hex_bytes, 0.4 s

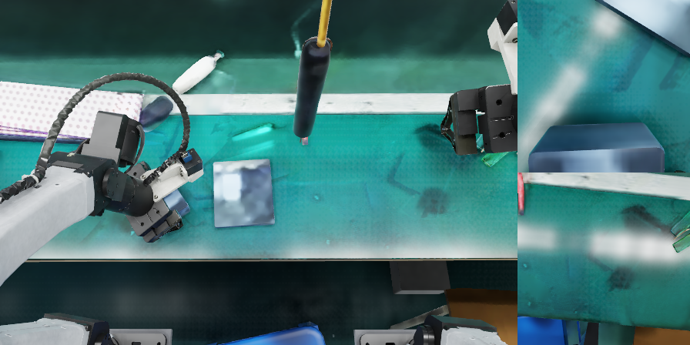R 260 432 246, -3 91 41, 99 -2 11, 93. L -169 703 237, 27 95 15, 56 -2 -83, 76. Camera 720, -1 92 40, 100 1 0

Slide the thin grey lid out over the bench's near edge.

6CB62488785976B6D70008497A06958237CA73B2D3
